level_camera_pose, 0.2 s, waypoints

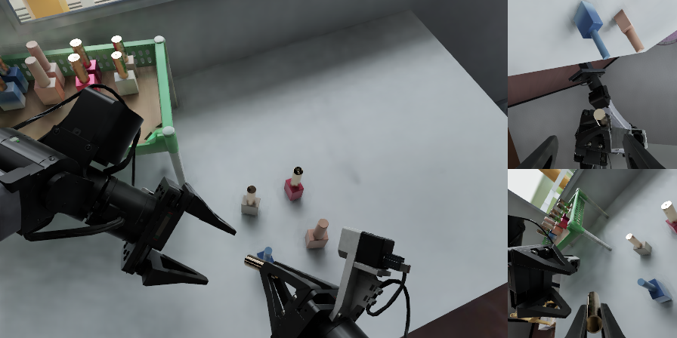R 38 458 125, -54 31 78, 66 74 16, 14. L -37 461 150, 83 51 -24, 48 -43 76, 63. Camera 627, 3 87 50, 100 -3 0
R509614281446531578566574516014 L491615288583551476548457576063

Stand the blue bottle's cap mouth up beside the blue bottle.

R514619279458553574581558505000 L482620284580559486558432544064
